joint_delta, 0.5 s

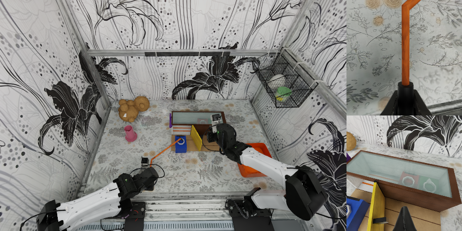R joints 31 74 42 4 17 8, 361 -147 188, 88 17 -45, 21 -98 2, 0. L joints -59 40 21 -49 -16 -51, 127 196 58, 44 -16 -88, -11 -99 12, 17. Camera -146 69 908, 64 -1 -77, -2 -100 0

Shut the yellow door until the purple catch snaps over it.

R493530504447466524500 L500500500500500500483
